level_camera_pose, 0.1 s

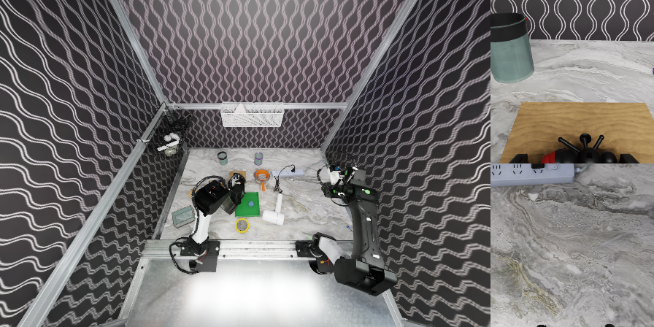R 411 660 364, 1 82 57, 100 -1 0, 36. L -67 825 532, -5 21 98, 100 1 5, 58. Camera 887, -1 78 63, 100 1 0
R603665341501582557600499500036 L483706383495521598600501505058

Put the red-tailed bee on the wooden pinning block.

L484706385497521598600500503059
